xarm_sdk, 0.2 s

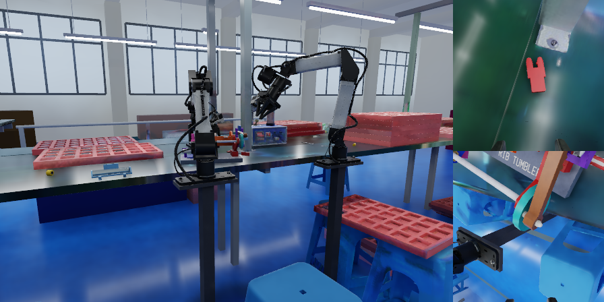R 194 -23 213, 3 58 -81, 10 -81 -58, 22. L 470 60 73, 14 -69 -71, -96 -28 8, 32. Camera -882 649 288, 89 -42 -18, -43 -90 0
right.set_servo_cartesian([193.7, -23.3, 212.9, -144.7, -4.8, 3.7])
right.set_gripper_position(195)
left.set_servo_cartesian([469.9, 59.5, 72.6, 173.5, -44.7, -69.2])
left.set_gripper_position(294)

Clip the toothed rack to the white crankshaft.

right.set_servo_cartesian([181.1, -32.9, 214.2, -152.7, -2.4, 7.9])
right.set_gripper_position(200)
left.set_servo_cartesian([464.2, 53.8, 64.0, 170.5, -44.7, -68.0])
left.set_gripper_position(288)
